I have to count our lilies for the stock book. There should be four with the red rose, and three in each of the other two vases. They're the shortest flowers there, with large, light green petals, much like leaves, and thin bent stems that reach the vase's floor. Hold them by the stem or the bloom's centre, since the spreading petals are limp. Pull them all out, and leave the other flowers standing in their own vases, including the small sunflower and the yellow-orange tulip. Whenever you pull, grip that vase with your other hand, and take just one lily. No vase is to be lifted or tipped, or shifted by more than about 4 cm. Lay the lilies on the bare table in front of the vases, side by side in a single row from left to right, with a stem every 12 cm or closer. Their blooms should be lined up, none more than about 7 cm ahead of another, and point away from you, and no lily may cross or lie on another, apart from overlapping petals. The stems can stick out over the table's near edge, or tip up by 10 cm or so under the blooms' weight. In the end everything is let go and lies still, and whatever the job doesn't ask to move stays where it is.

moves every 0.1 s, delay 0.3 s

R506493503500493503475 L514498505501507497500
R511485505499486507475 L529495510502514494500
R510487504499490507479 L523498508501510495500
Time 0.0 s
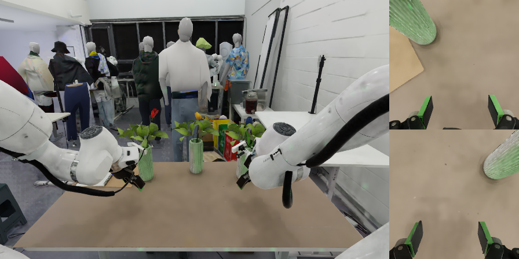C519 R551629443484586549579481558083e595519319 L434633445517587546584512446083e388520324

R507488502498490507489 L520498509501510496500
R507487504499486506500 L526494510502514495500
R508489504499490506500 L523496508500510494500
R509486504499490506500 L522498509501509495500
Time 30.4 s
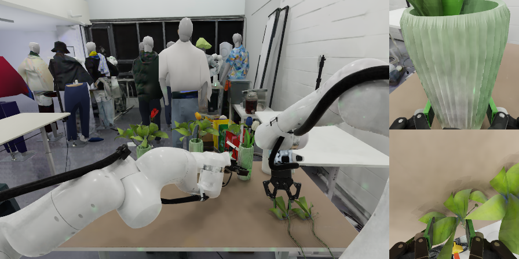C519 R582642419500592461588481456049e593521341 L564639492584535542544500410072e453585373

R485469519511499495532
R482469522513498495522
R480469524516498494512
R479471524517498493500
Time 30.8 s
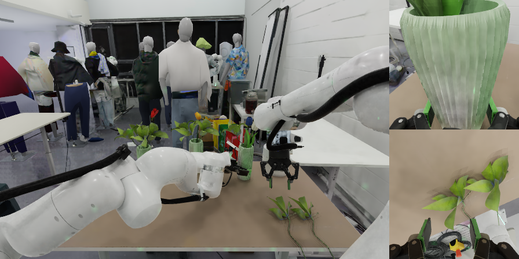C519 R579623426503595470588483455066e594519334 L564639492584535541544500410072e453585373

R477474526517498493500
R478474527517498494500
R479473527518498494500
R479474526518498493500
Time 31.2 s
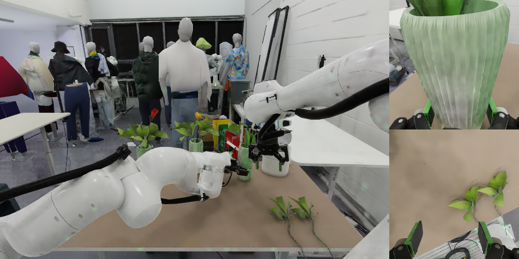C519 R570610437512599494588486454083e594519328 L564639492584535542544500410072e453585373

R478476525517498493500
R478478527517499494500
R480480527517499494500
R480483525516498494500
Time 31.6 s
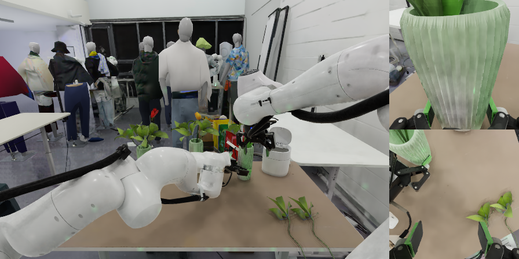C519 R560599449521596520588490454083e593519326 L564639492584535542544500410072e453585373

R487489517510499496500
R487489518511499496500
R484484522514499495500
R485489517512499496500
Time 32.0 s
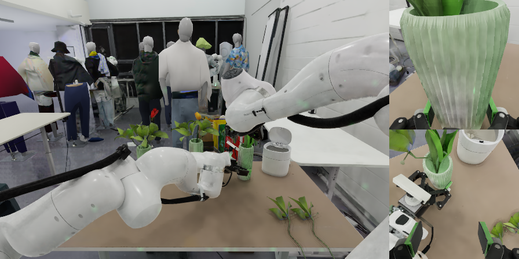C519 R551591459528586542589494454083e591519327 L564639492584535542544500410072e453585373

R488490518511499496500
R486485524514499495500
R486490518511499496500
R490494519510499496500
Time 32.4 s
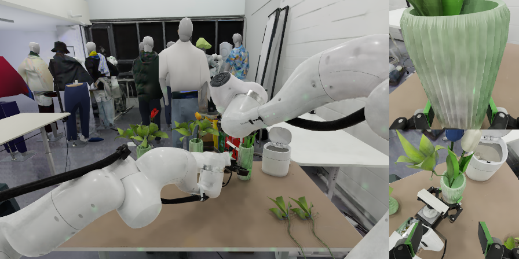C519 R545585466532576557589496455083e588519330 L564639492584535541544500410072e453585373

R494491522512499496500
R492494521511499496500
R496502517507500497500
R503501515506500498500
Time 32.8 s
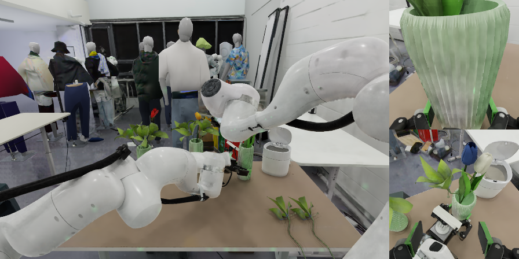C519 R541581475535563570590498457083e586520334 L564639492584535542544500410072e453585373

R503502513505499498500
R501503511504499499500
R502502509503500499500
R502501508503500499500
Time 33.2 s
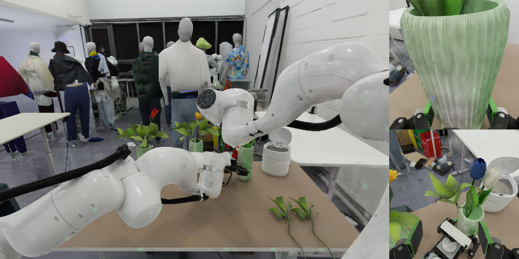C519 R539581482537553576590499457083e584521338 L564639492584535542544500410072e453585373

R501501508
R501502508503500499500
R501502508503500499500
R501501505
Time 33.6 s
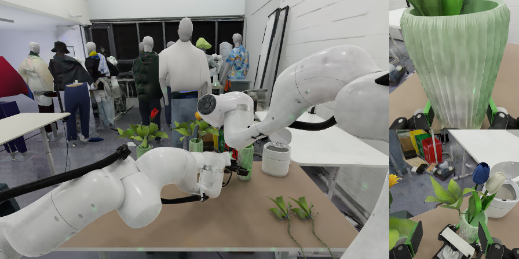C519 R540582485537550578591500458083e583521340 L564639492584535542544500410072e453585373

R501499502
R501498501
hold
hold
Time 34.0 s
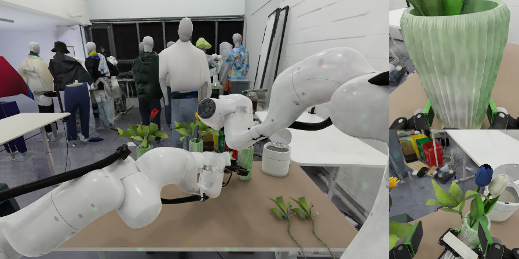C519 R540583487537547580591500457083e583522342 L564639492584535542544500410072e453585373

R505507511500505500500
R509513522500510500500
R511518531500508500500
R511517530500503500500
R514512524
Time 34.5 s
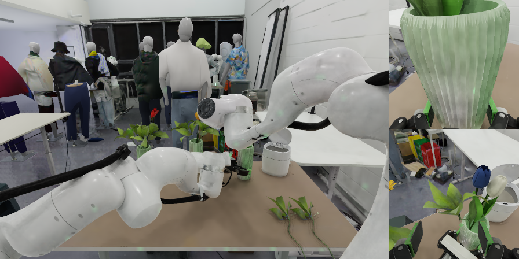C519 R542584489541547578588500453083e582522344 L564639492584535542544500410072e453585373

R511511521
R504506512500500500460
R501501505500501500460
R500498500500500500460
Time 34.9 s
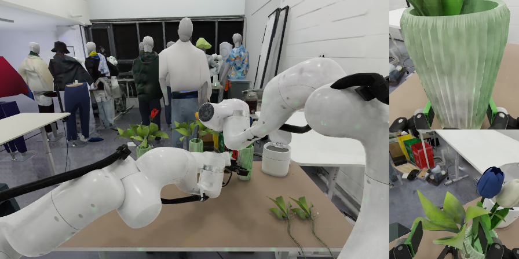C519 R548591500545547576586500449083e579526354 L564639492584535542544500410072e453585373

R500500500500500500460
R500502500500500500460
R501502501500501500460
R498487501500501500460
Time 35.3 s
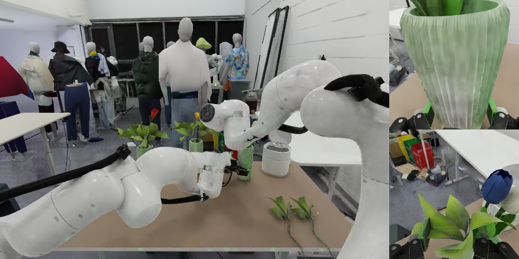C519 R549592503545547576586500449058e579527357 L564639492584535542544500410072e453585373

R494472502500500500460
R491456503
R493452503
R492451506
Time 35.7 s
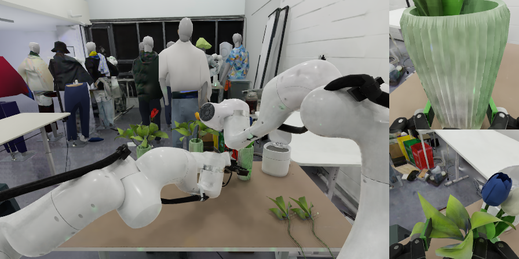C519 R548589503545547576586500449056e579527357 L564639492584535542544500410072e453585373

R491449508
R489449508
R489450509
R489450509
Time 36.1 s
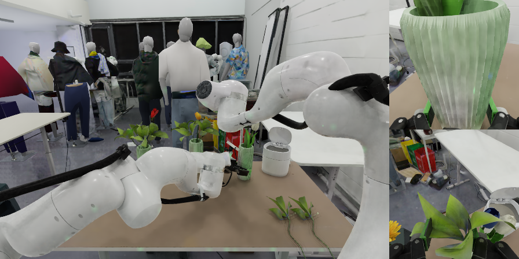C519 R545568505545547576586500449056e579527355 L564639492584535542544500410072e453585373

R489449509
R493471505
R497494502
R500506500
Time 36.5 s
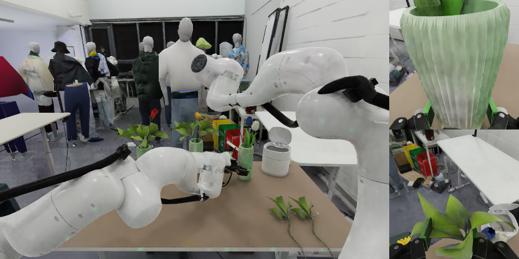C519 R541545509545546576586500449056e576529358 L564639492584535542544500410072e453585373

hold
hold
hold
hold
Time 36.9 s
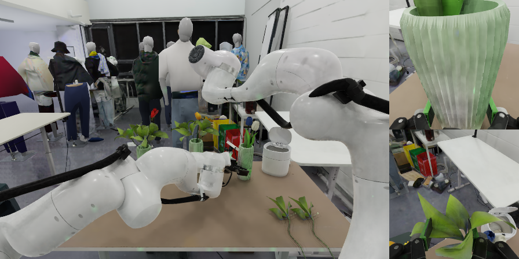C519 R539541510545547576586500449056e574531361 L564639492584535542544500410072e453585373

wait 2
R502507487495496500490 L499500500500500500514
R504513473490492500490 L499500500500500500511
R506512471491491501490 L499500500500500500511
R506511472491491501490 L499500499500501500505
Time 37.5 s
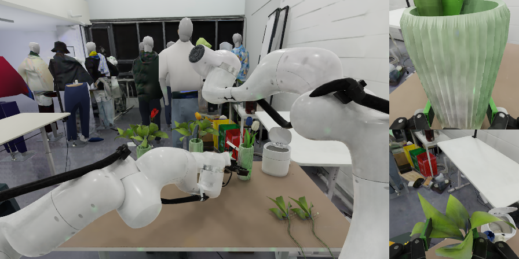C519 R539541509545548576586499450056e575530359 L564639492584535542544500410072e453585373

R504518473489490501490
R504513475491492501490
R505510473492491501490 L487494494
R504515471489490500490 L475490487
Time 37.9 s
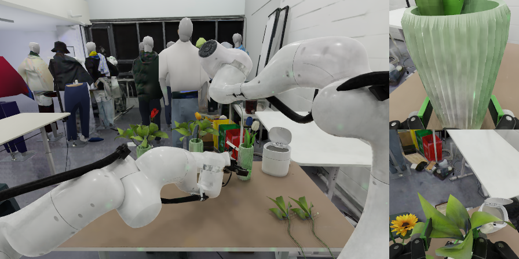C519 R541547498535559573592493462056e581524349 L563639492584535541544500410083e452584373

R505514474491491501490 L474488485
R505511473491491501490 L475491485500499500500
R504515471490490501490 L472496487
R505512474491492501490 L474494489
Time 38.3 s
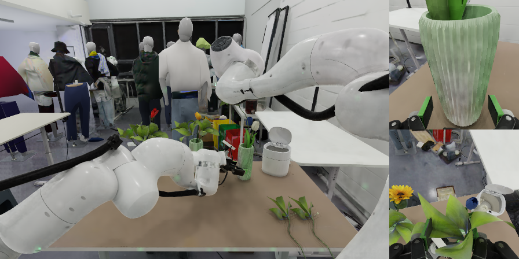C519 R543552486526569568596489475056e585521339 L557636489584535541544500410082e450575371

R504510475492492501490 L472491490500498499500
R503514473490490501490 L469496491500495499500
R504513473490491501490 L470497490500495500500
R505510473491492501490 L469494491500495500500
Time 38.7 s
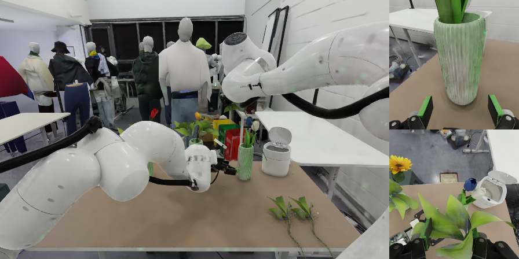C519 R545557475517577561598487489056e589519329 L547633485583535543546500411082e446560367

R503512472491491500490 L466497494500494500500
R504513473491491501490 L466499494500494500500
R505512473491492501490 L467498496500494500500
R504514473490493501490 L465498498501493500500
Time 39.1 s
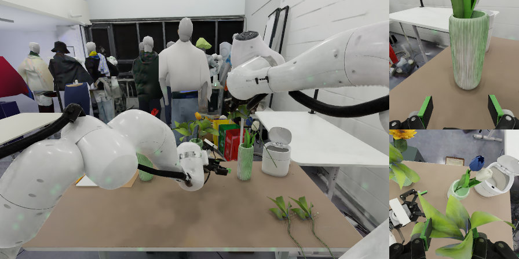C519 R547562464510585551599486504056e592518323 L534631482580535549552500415082e441551363

R503514474491494501490 L465499499501492499500
R504517475491496501490 L466498501500492499500
R504520476491498501490 L465498504500493500500
R504521478491499501490 L465498506500493500500
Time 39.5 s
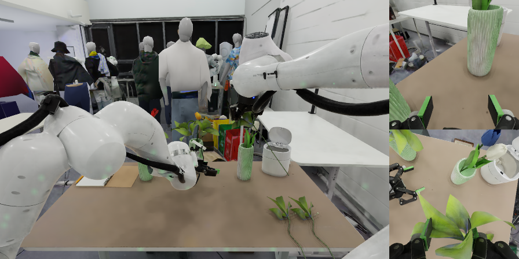C519 R549568453505592540598488516056e595519318 L520631481575535557560500420082e435544360

R503523479492501502490 L466498507501493500500
R504526479492504502490 L467498509501493500500
R504528480492505501490 L466499510500493499500
R504528482492506501490 L467498510500493499500
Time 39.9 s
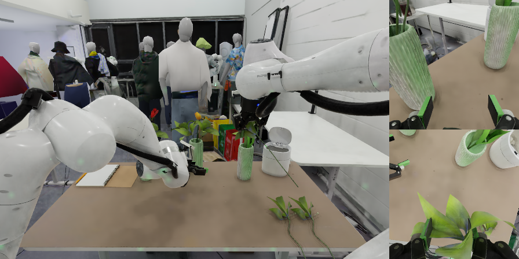C519 R550577443503596527598491520056e596519315 L505630483568535564568500427082e431539358

R504529483492508501490 L468498511501493500500e500498495
R504531484493509501490 L468498511501493500500e503499495
R502520490496506500490 L481500506500496500500
R501519490496505500490 L493500503
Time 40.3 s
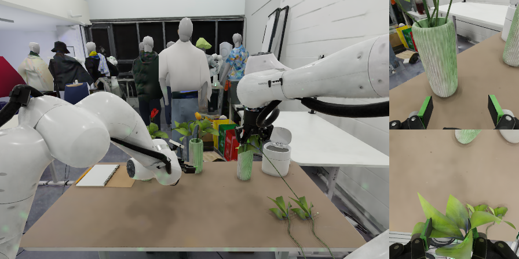C519 R552589435504599515599495512056e597519314 L491630487561535571576500434082e428537357

R503524487494508501490
R504533484492509501490
R502520492495505501490 Le508503496
R501518491495505501490 Le509503495
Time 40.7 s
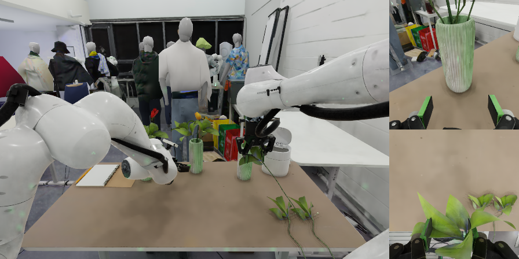C519 R554599429505600506600495501056e597519315 L485630489558535574579501438082e428537356

R502524487494508501490
R504534484492509500490
R501521492496505500490 L498498502
R501519494496505501490
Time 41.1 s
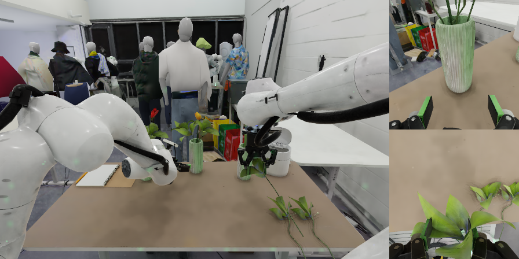C519 R555610424504600496600495491056e596519317 L485630489558535574578500438082e430537355

R501525491495507501490 L501500498
R503536489493508501490 L499500500
R501535494495507501490 Le508503495
R500532495495506501490 Le508503495
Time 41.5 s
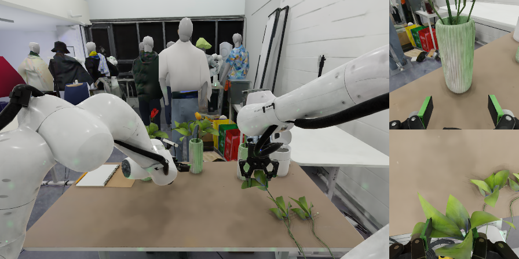C519 R557620419504599487598494482056e594519320 L485630489558535574578500438082e430537355

R500530496496506501490 L502502499
R499527499498504501490
R500521501 L498498502
R499516500499501500490
